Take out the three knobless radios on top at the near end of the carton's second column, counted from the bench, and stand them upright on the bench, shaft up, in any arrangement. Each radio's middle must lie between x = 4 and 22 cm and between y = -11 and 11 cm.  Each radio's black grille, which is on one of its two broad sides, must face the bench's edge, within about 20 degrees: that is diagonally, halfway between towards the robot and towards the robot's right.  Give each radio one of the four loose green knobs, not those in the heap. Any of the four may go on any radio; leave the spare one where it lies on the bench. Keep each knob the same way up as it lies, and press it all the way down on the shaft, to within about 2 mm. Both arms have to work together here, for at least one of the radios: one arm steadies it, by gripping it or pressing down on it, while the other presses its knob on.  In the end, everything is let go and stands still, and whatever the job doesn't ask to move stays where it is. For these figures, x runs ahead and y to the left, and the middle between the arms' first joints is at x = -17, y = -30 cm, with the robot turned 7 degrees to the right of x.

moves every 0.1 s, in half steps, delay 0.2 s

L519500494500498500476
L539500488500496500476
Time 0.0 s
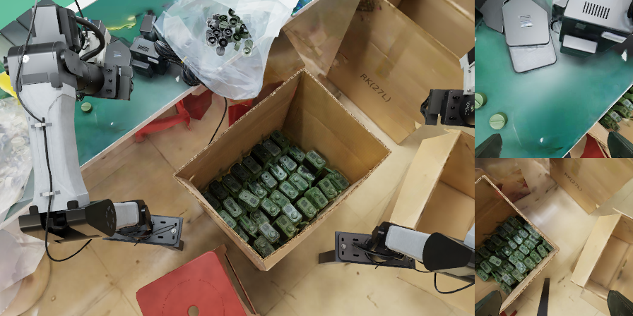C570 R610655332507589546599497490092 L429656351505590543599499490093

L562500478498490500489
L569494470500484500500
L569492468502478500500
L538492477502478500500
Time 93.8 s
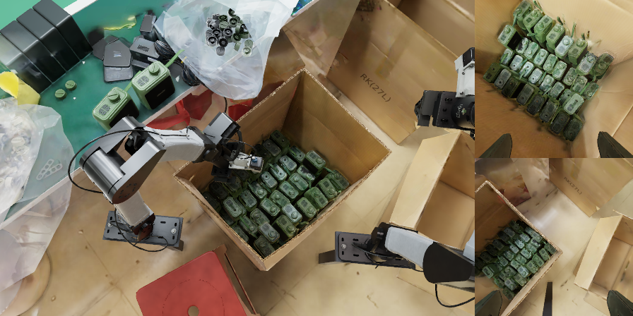C570 R607655331508587548599497488092 L503736326549587493475507404075

R510506501494494501500 L513558487500520500500
R500506500494494501500 L515554489500522498500
R494506497496494504500 L521558494502524496500
R492506497498494504500 L519574492502526498500
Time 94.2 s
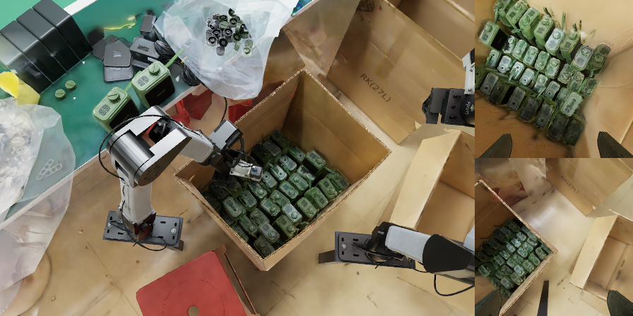C570 R611654332509588547599496488092 L503748324546588487465504406075

R492508495496496504500 L526550500505522494500
R492508495496496504500 L528546505505522492500
R492508495496496504500 L528554507505524492500
R492508497498496504500 L524570502503526494500
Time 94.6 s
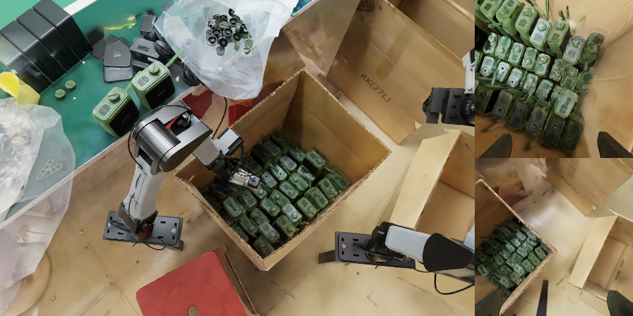C570 R611654332509588547599496488092 L502760321542589481456501410075

R492508497498496504500 L520552502503522494500
R492508495496496504500 L520552502505522492500
R492508495496496504500 L522558504505524490500
R492508497498496504500 L514574499503526494500
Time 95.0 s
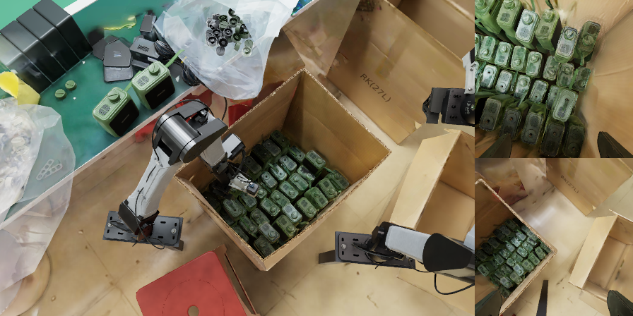C570 R611654332509588547599496488092 L501771319538589475447499415075

R492508497498496504500 L512556497503520494500
R492508495496496504500 L512554501505522492500
R492508495496496504500 L514560503505522492500
R492508497498496504500 L508576499503526494500
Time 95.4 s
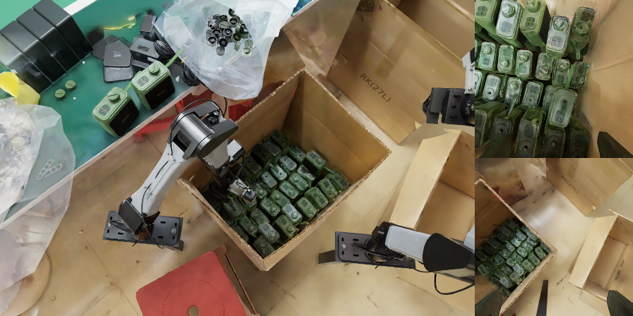C570 R611654332509588547599496488092 L500783317534589471439498421075

R492508497498496504500 L506558499503520494500
R492508495496496504500 L504556498503520494500
R492508495496496504500 L506554503503520494500
R492508497496496504500 L504558502503520494500
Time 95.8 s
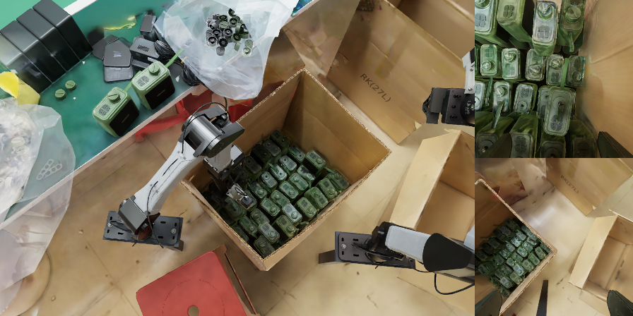C570 R611654332509588547599496488092 L498794315530589466431496428075

R492508497498496504500 L500552500503518494500
R492508497498496504500 L502540500502514496500
R492508495496496504500 L504532502502512496500
R492508497496496504500 L506528505502510496500
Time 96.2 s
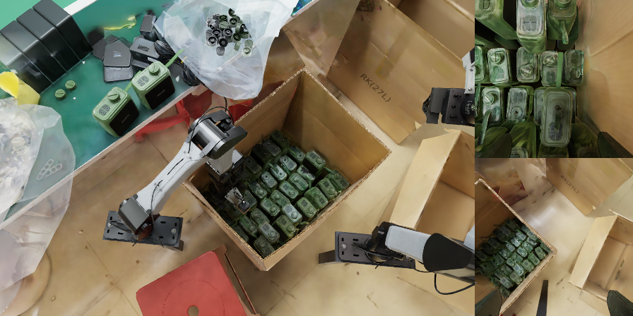C570 R611654332509588547599496488092 L496803314527589464425496434075

R492508497498496504500 L505526507502508496500
R492508497498496504500 L504522504502508496500
R492508495496496504500 L504520504502506496500
R492508495496496504500 L506520505502506498500
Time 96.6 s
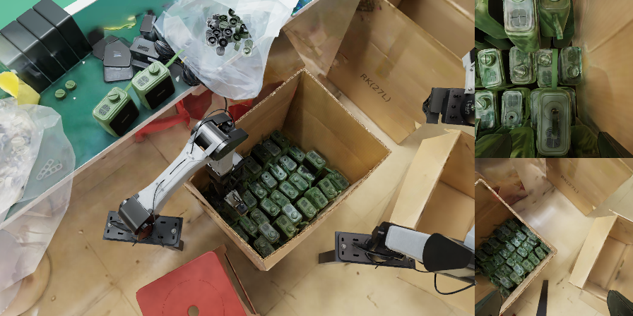C570 R611654332509588547599496488092 L496807313526589463422497438075

R492508497498496504500 L505522507502506498500
R492508497498496504500 L505518509502504498500
R492508495496496504500 L505512509
R492508495496496504500 L507508509
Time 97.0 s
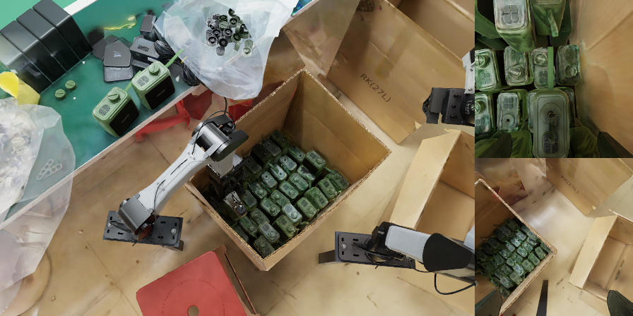C570 R611654332509588547599496488092 L495809313525589462420496440075

R492508497498496504500 L507506509
R492508497498496504500 L507506509
R492508497496496504500 L507506509
R492508495496496504500 L507506509
R492508497498496504500 L507506509
R492508497498496504500 L507506509
R492508495496496504500 L507506509
R492508495496496504500 L505504507
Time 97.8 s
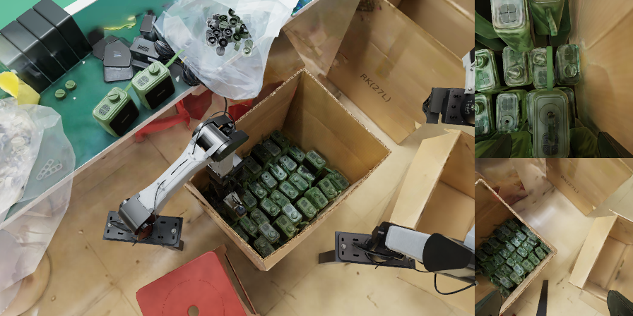C570 R611654332509588547599496488092 L495810313525589462420497440075

R492508497498496504500 L502502502
R492508497498496504500
R492508495496496504500
R492508495496496504500
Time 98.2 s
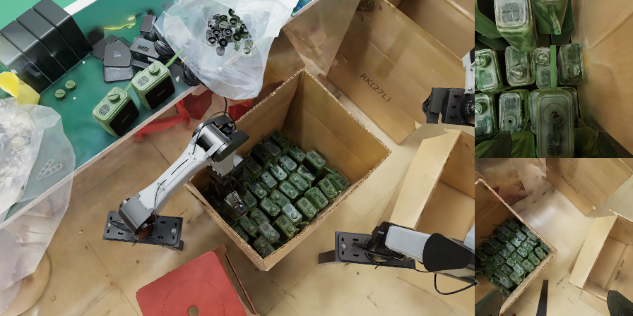C570 R611654332509588547599496488092 L496810313525589462420497440075

R492508497498496504500
R492508497498496504500
R492508495496496504500
R492508495496496504500
R492508497498496504500
R492508497498496504500
R492508495496496504500
R492508495496496504500
R492508497498496504500
R492508497498496504500
R492508495496496504500
R492508495496496504500 L507516493
R492508497498496504500 L514532483
R492508497498496504500 L516544477
R492508495496496504500 L519546474
R492508495496496504500 L516542483
R492508497498496504500 L513540495
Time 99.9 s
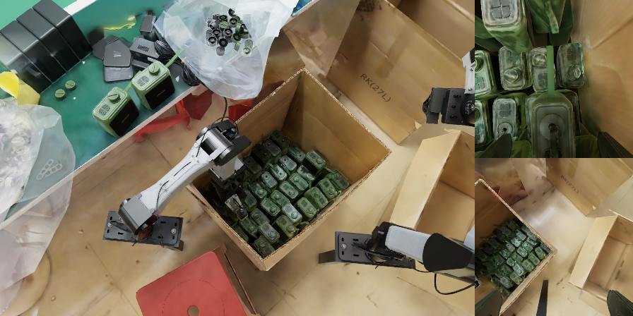C570 R611654332509588547599496488092 L496816311525589462419497442075

R492508497498496504500 L510538501
R492508495496496504500 L508538501
R492508495496496504500 L506538501
R492508497498496504500 L506538501
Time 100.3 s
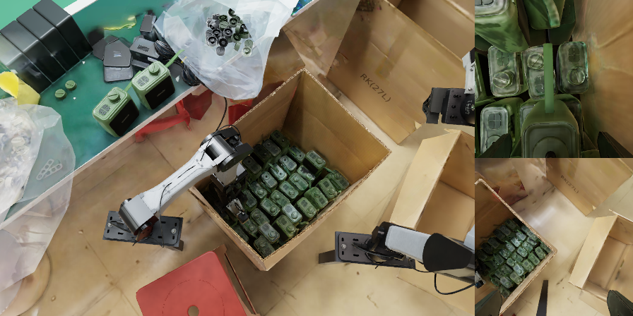C570 R611654332509588547599496488092 L497824309524589462419497441075

R492508497498496504500 L508522501
R492508495496496504500 L508508501
R492508497496496504500 L508500501500498498460
R492508497498496504500 L508498501500498498460
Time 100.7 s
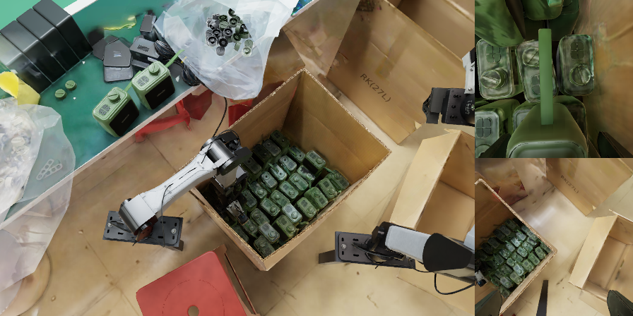C570 R611654332509588547599496488092 L497829309524589462419497441075

R492508497498496504500 L506498501500498500476
R492508497496496504500 L504498498498498500482
R492508495496496504500 L504498498500498500482
R492508497498496504500 L504498498500498500482
